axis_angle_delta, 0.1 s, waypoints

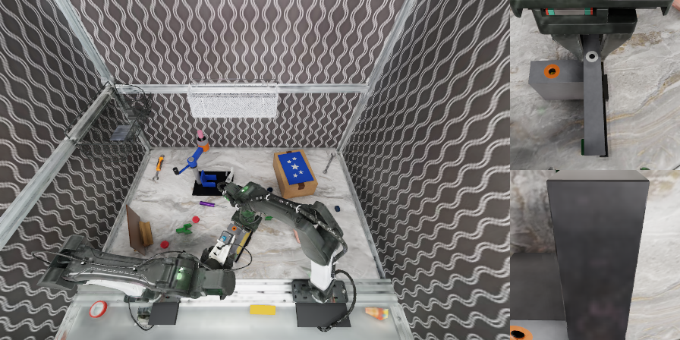R 206 -28 95, -9 9 -99, -47 -88 -3, 18. L 95 27 168, 64 -35 -69, -48 -88 -1, 44. Camera -105 -61 883, 62 0 -79, 0 -100 1

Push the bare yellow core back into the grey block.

right position: -0.1 -0.6 -0.5; rotation: -0.97 0.09 -0.22 1.9; gripper: 0.4
left position: 0.0 0.1 0.0; rotation: -0.83 0.52 0.18 0.4; gripper: 4.4
